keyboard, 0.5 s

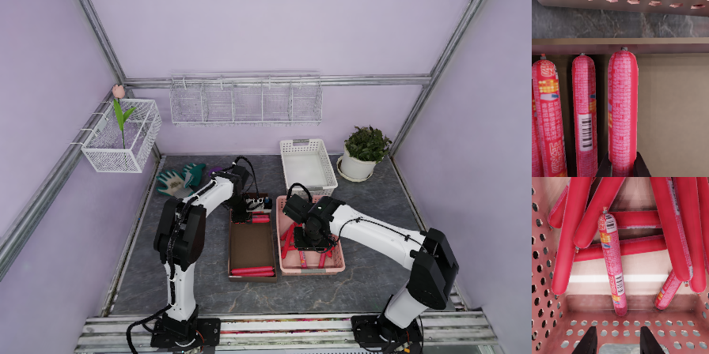R 134 766 335, -2 100 8, 100 2 -1, 33. L -63 824 469, 31 95 -2, 6 -4 -100, 15. Camera 870, 0 77 64, 100 0 0

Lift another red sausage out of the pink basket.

R> a2 f53 w24 k8 q4 j1 L> a2 f13 s6 x6
